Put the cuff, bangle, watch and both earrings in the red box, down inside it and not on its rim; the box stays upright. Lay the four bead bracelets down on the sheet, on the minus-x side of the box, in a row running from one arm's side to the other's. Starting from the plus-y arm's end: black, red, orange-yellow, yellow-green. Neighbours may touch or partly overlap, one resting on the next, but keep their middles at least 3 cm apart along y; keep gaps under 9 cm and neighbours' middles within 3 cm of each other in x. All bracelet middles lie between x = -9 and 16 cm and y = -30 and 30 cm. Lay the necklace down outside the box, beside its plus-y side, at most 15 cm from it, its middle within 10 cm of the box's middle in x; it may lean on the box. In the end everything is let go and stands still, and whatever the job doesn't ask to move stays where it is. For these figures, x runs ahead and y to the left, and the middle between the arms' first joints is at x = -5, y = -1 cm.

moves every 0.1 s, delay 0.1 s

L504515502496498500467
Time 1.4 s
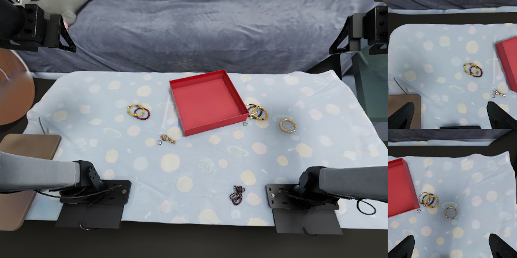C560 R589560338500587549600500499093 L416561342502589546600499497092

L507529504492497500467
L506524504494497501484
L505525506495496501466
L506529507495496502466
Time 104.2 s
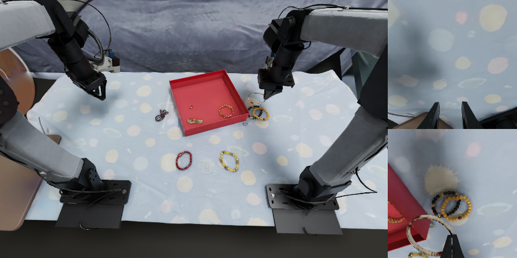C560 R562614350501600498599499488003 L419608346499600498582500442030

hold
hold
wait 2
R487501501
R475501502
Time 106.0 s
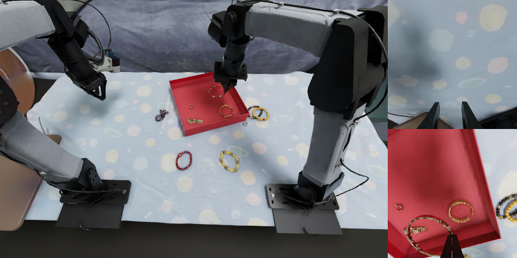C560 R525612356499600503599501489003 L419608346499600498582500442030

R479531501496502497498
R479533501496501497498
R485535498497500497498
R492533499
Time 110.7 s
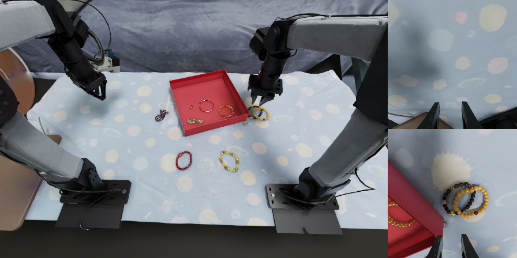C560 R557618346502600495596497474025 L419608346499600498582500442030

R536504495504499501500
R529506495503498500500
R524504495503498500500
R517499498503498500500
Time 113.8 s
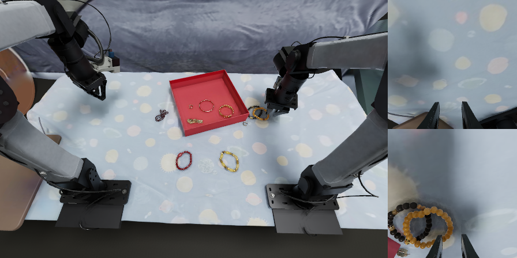C560 R571631343501600500596499472025 L419608346499600498582500442030

R500511498
R500509498
R500509498
R500510498
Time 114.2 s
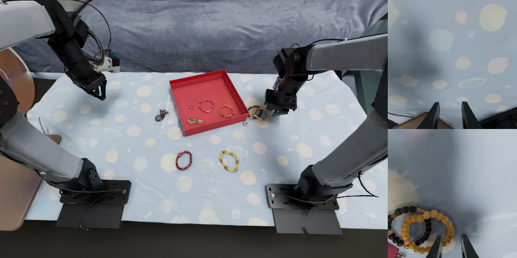C560 R571632344501600501596500472025 L419608346499600498582500442030

R500510497497501500500
R500508497497501499500
R500507497
R500506498
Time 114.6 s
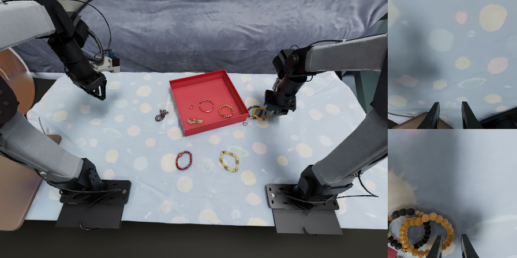C560 R572633344501600501596499472025 L419608346499600498582500442030

R499506498
R499506498
R499504498
R499502499
hold
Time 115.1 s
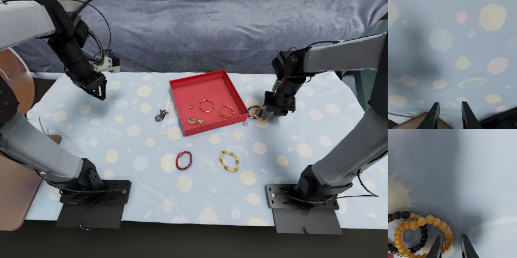C560 R572634343501600499596498471025 L419608346499600498582500442030

hold
R500500500500500500475
R500500500500500500475
R500500500500500500493
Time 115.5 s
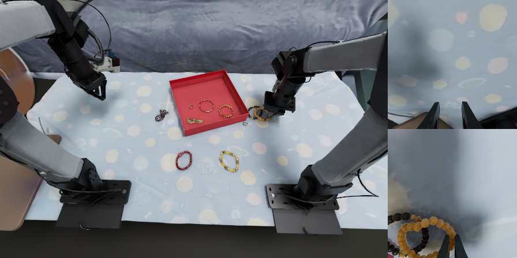C560 R572635343501600499596498470008 L419608346499600498582500442030

R500500500500500500494
R500500500500500501494
R499495504
R499491507
R498475508
R498459509
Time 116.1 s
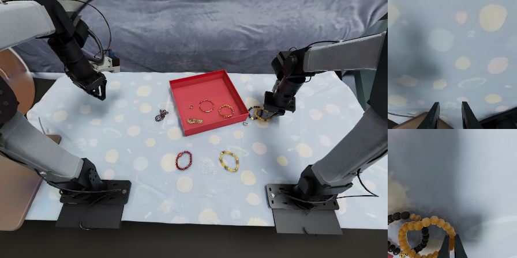C560 R572634342502600497595497470008 L419608346499600498582500442030

R498447510504500501494
R498439509507500501494
R498451511509500501494
R498467513510499502494
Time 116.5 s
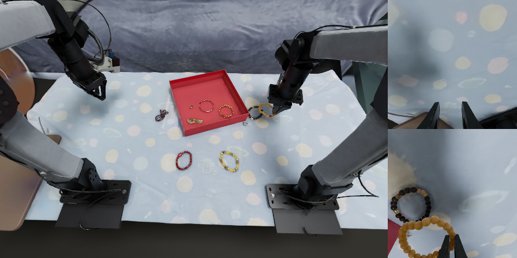C560 R572623341502600492595496471008 L419608346499600498582500442030

R498481510507500501494
R498485507505500501494
R499485507505500501494
R499485507505500501494
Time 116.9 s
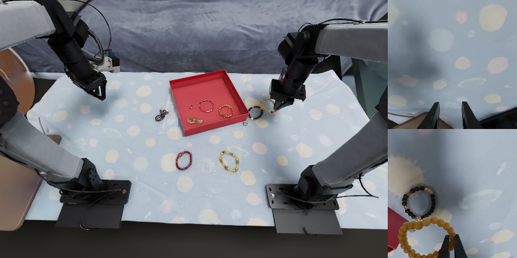C560 R572620342502600494595497470008 L419608346499600498582500442030

R499486507505500501494
R499489505504500501494
R499494502
R499498500
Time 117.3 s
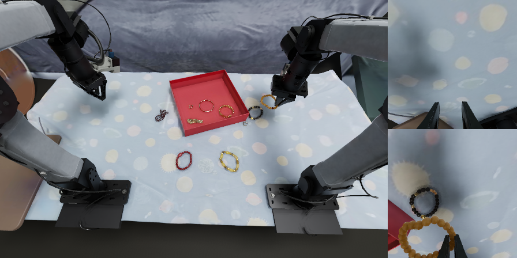C560 R572616344501600499595498470008 L419608346499600498582500442030

hold
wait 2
R497493498500493500494
R495485497500486500494
R485479491501482501494
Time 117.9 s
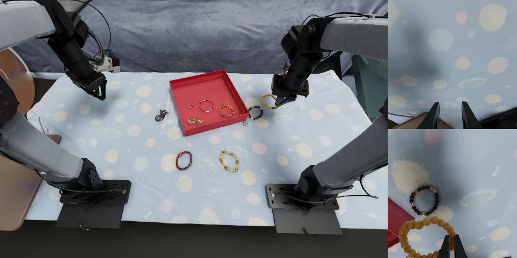C560 R572615343502600498596498472007 L419608346499600498582500442030

R475478486502479501494
R475483486502482501494
R472489484501484501494
R469494480500485500494
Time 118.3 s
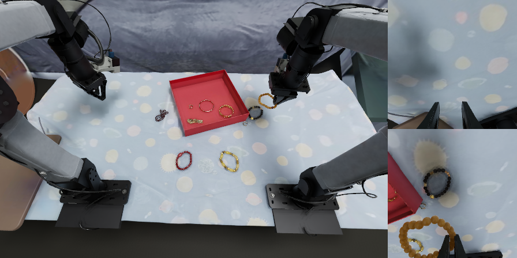C560 R565608338501600499599499489007 L419608346499600498582500442030

R466497476500484500494
R466500473499485500494
R468505469497487499494
R469510467496488498494
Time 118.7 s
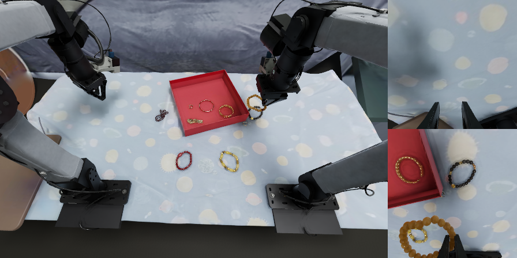C560 R553604333500600504600500508007 L419608346499600498582500442030

R470511466496488498494
R471510466496488498494
R471510468496489498494
R472511468496489498494
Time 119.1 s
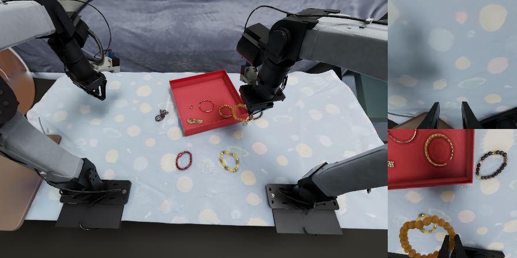C560 R541604324499600503597500524007 L419608346499600498582500442030

R471511467496489497494
R472511468497489497494
R471515470497489497494
R471520472497489497494
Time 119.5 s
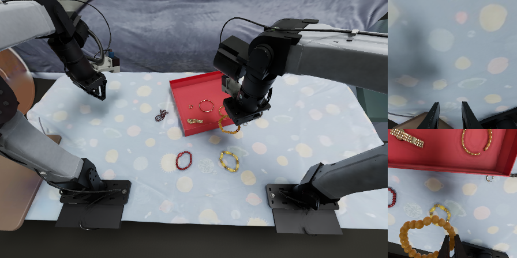C560 R530604314499600503592500538007 L419608346499600498582500442030

R471523474497489496494
R474532477497488496494
R478540480497488496494
R484545481497488495494
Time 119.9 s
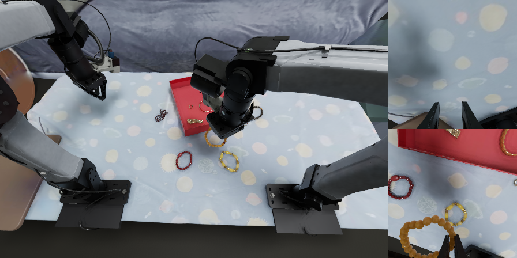C560 R519608307497600504586501551007 L419608346499600498582500442030

R495551483496486493494
R502550487496485493494
R507547490496485493494
R509535491496488493494
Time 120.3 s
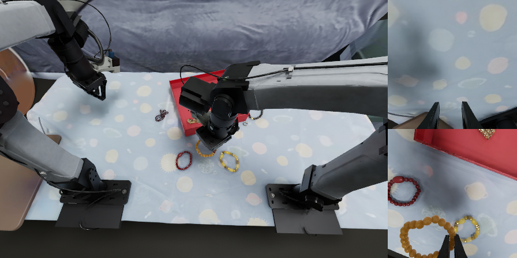C560 R514618304496600503579501561007 L419608346499600498582500442030

R509532491497487494494
R508531492497486495494
R510532491497486494494
R511531491497487493494
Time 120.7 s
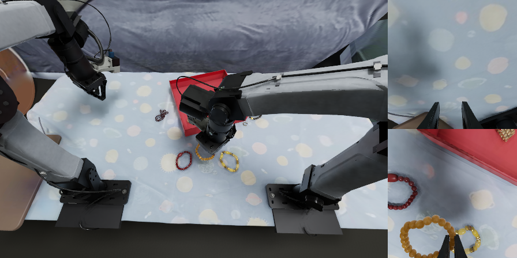C560 R513624304496600504573500568007 L419608346499600498582500442030

R510526491497490493494
R510525491497491494494
R510526491497492494494
R511527491497493494494
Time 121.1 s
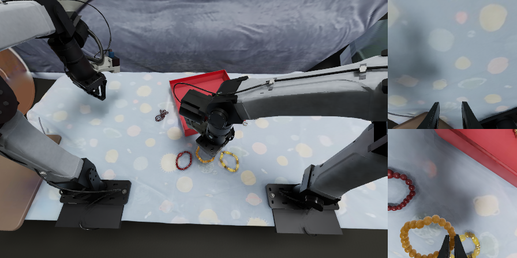C560 R513627304497600503568500574007 L419608346499600498582500442030

R511528491497493494494
R511525491497494494494
R511522491497495494494
R511519491497496494494
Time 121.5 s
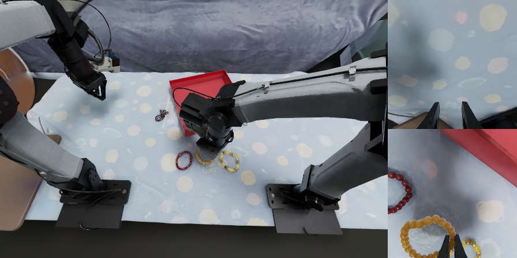C560 R514630304497600503565500576007 L419608346499600498582500442030

R511518492497496494494
R511518492497497494494
R511518492497497494494
R509515493497498495494
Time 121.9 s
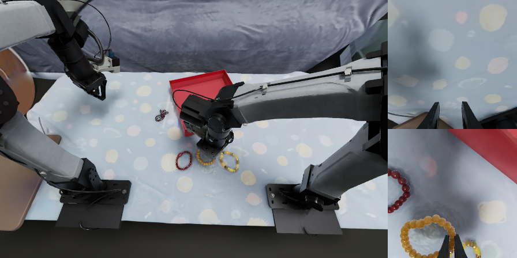C560 R515631303499600502564499577007 L419608346499600498582500442030

R505508496498498498494
R501503499
hold
hold
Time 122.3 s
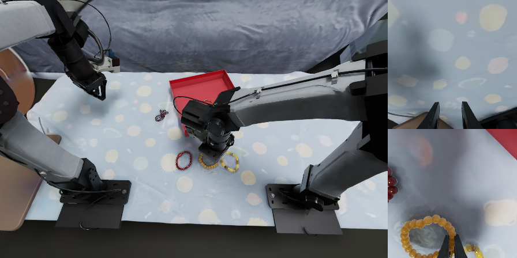C560 R516634302502600501562499578007 L419608346499600498582500442030

hold
R500500500500501500519
R500500500500501500519
R500500500500501500513
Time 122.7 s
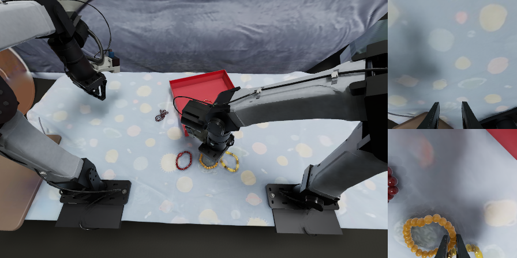C560 R516634302502600501562499578018 L419608346499600498582500442030

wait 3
R497492502
R494485503501502501500
R495468506504508505500
R494451509508514509500
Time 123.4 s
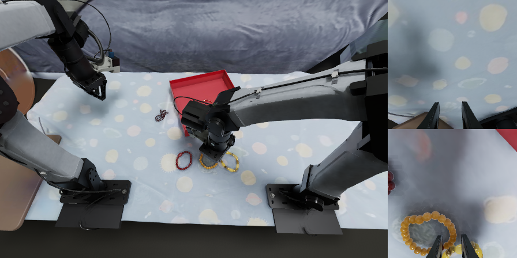C560 R517634301504600499563498578025 L419608346499600498582500442030

R506441519511518513500
R516438529514519515500
R528454534514518513500
R536472533512517508500
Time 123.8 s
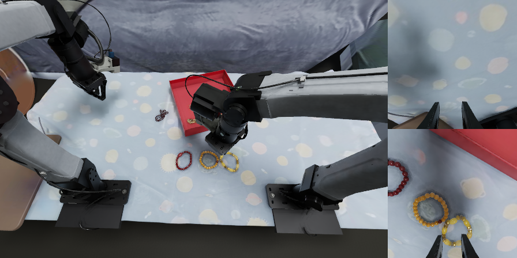C560 R520619305493599507574500567025 L419608346499600498582500442030

R541486528509514504500
R540491528509513504500
R539492528510511505500
R539492527511510504500
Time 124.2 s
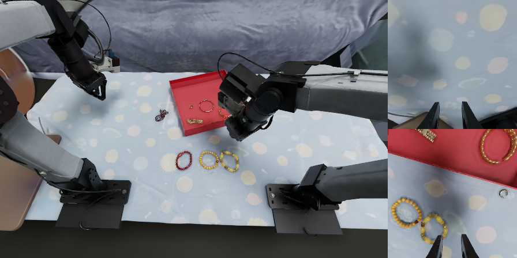C560 R533615314489598517585501552025 L419608346499600498582500442030

R537494526511509503500
R533496523510508502500
R528496519509507501500
R523496516508505501500
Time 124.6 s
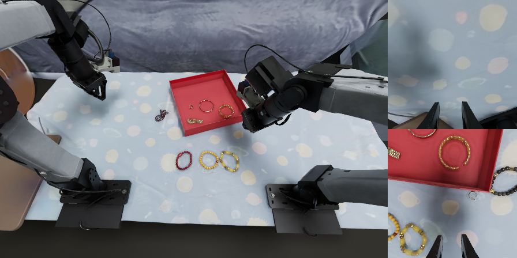C560 R543616322487596526591501541025 L419608346499600498582500442030

R518495513507504500500
R514498509506503500500
R510501507506503500500
R510502505505503500500
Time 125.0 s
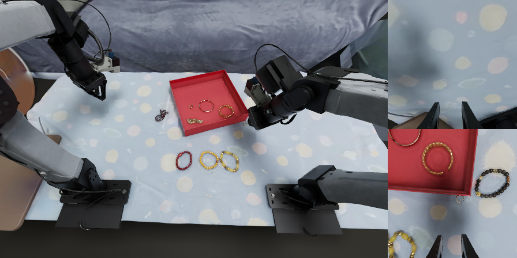C560 R547617325487594531593501537025 L419608346499600498582500442030

R509502505505504500500
R509501506505504500500
R509501506506505500500
R509500506505505500500
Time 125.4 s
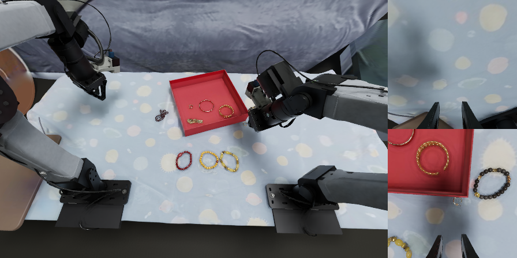C560 R548620325487593533594501535025 L419608346499600498582500442030

R508498505504505500500
R507495505504504500500
R506494504504503500500
R506494504504503500500
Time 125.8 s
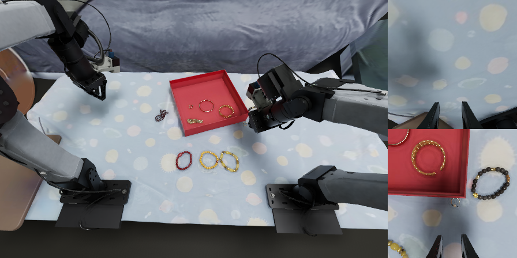C560 R549621326487593534594500534025 L419608346499600498582500442030

R506493505504503500500
R505493505504503500500
R504495504503503500500
R503497502
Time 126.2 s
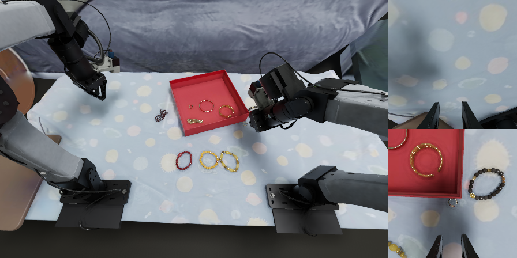C560 R550620326488592537595500533025 L419608346499600498582500442030

R502499501
hold
hold
hold
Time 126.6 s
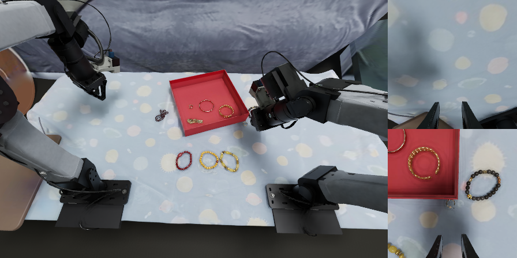C560 R551620327488592538595499531025 L419608346499600498582500442030

R498510504500499500506
R496520509500499500506
R496527509
R498529505496499498500
R498525504496499498500
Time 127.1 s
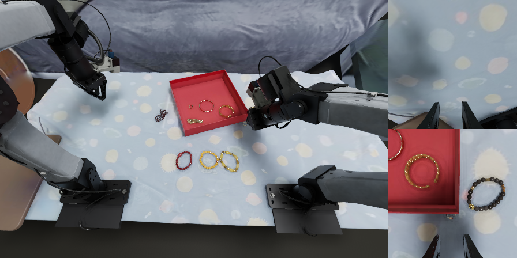C560 R549624331487590541595500530030 L419608346499600498582500442030

R498517502497499498500
R498515501497498498500
R499514501497498499500
R499515501497498499500
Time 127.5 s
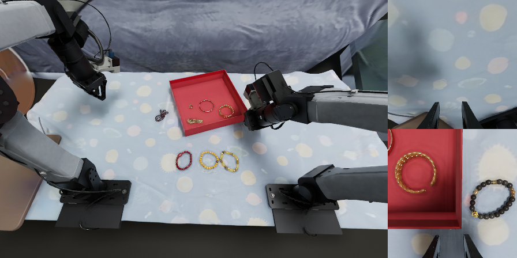C560 R548629333488591540595500530030 L419608346499600498582500442030

R499515500497498499500
R498512499497498499500
R498512499497498499500
R498512500498498499500
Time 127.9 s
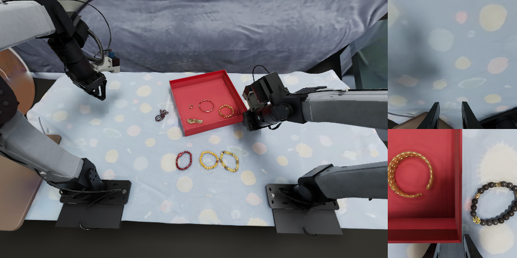C560 R548631334488591540596500529030 L419608346499600498582500442030

R498511499497498499500
R499509497497498498500
R499507497497498499500
R499506498498498499500
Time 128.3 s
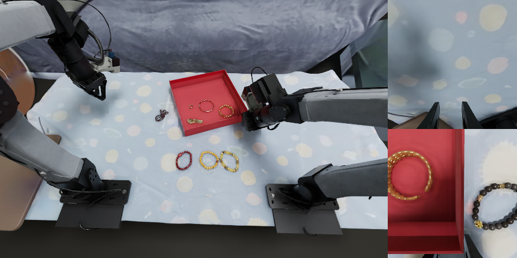C560 R548633334488591540596499529030 L419608346499600498582500442030

R499506498498497499500
R499506498498498499500
R499505498498498499500
R499502498
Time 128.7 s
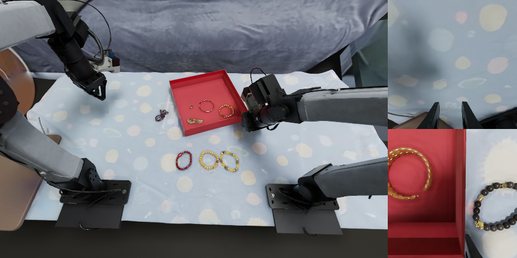C560 R548634334489591539596499530030 L419608346499600498582500442030

hold
hold
hold
hold
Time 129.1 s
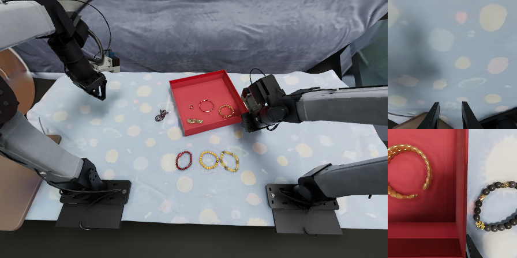C560 R548634334489592538595499530030 L419608346499600498582500442030

R499500500500499500470
R499500500500499500470
R499500500500500500487
R499500500500500500487
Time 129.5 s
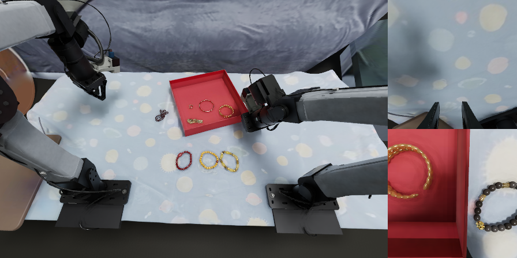C560 R548634334489592538595498531015 L419608346499600498582500442030

R500500500500500500487
R500495501
R499491501
R499475501
R498458502
R495443509505500503490
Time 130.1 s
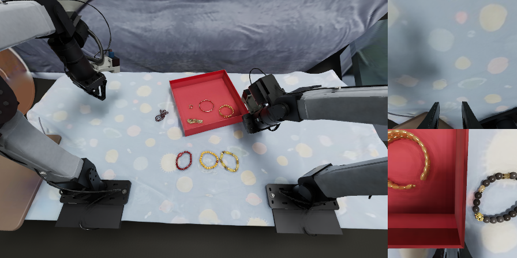C560 R550633331492594533595497531015 L419608346499600498582500442030

R491433517508500505490
R492450515508500504490
R493470512507500504490
R496484507504500503490
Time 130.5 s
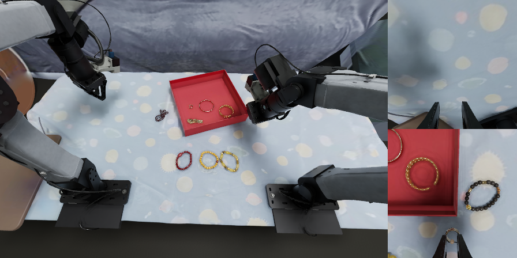C560 R549619333491593535595498531015 L419608346499600498582500442030

R497487506503500502490
R497486506503500502490
R496486506504500502490
R497488506504500502490
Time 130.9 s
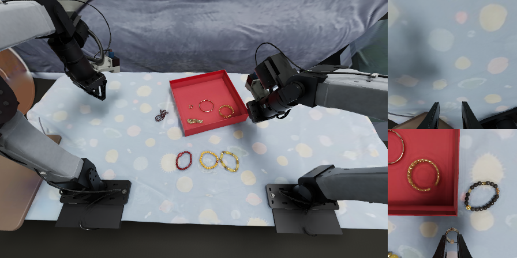C560 R549618333490593535595498531015 L419608346499600498582500442030

R498491504503500502490
R498495503
R499497502
hold
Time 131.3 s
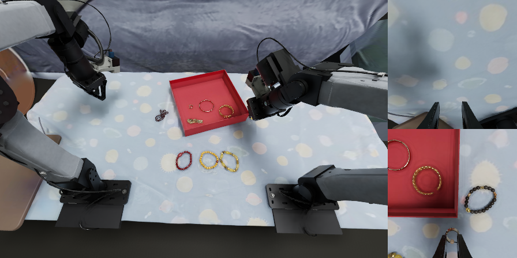C560 R548616334489592538595499531015 L419608346499600498582500442030

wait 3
R496500506496500498490
R492499512493500497490
R485502523490500496490
R481508528489501496490
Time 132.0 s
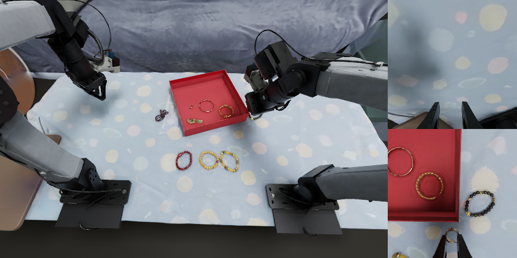C560 R546613337490593535595499531015 L419608346499600498582500442030

R482509524491501497490
R481509524491501497490
R480509525490501497490
R477511530491501497490
